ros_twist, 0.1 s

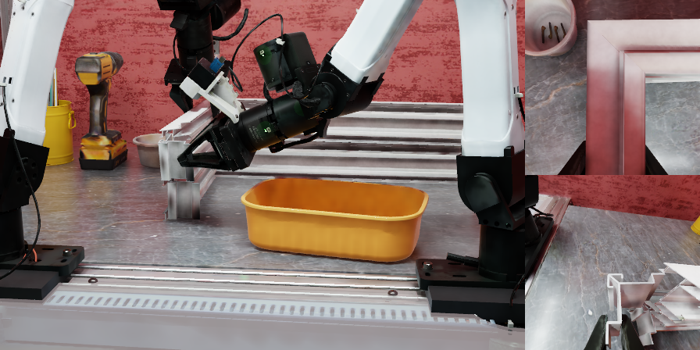R 178 98 113, 12 91 -40, 98 -6 17, 10. L 428 124 131, 45 1 -89, -4 -100 -3, 37. Camera -870 -114 351, 96 10 -24, 10 -99 0

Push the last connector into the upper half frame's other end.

right_twist: {linear: {x: 0.013, y: 0.005, z: -0.005}, angular: {x: 0.00, y: 0.00, z: 0.00}}
right_gripper: {position: 0.000}
left_twist: {linear: {x: 0.000, y: 0.000, z: 0.000}, angular: {x: 0.00, y: 0.00, z: 0.00}}
left_gripper: {position: 0.000}
